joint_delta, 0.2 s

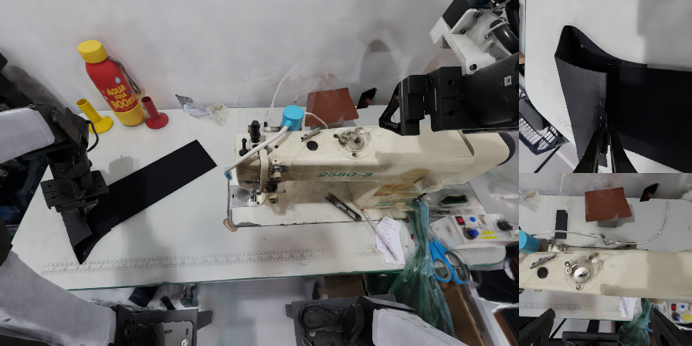R joints -13 76 100 -85 -6 -12, 270 -252 322, 49 1 -87, 2 -100 1, 92. L joints 19 109 71 -59 -24 -16, 267 377 45, -24 35 -91, 50 -75 -42, 9. Camera 62 -6 552, 49 -6 -87, -6 -100 3

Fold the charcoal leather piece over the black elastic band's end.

L500499493500499506491
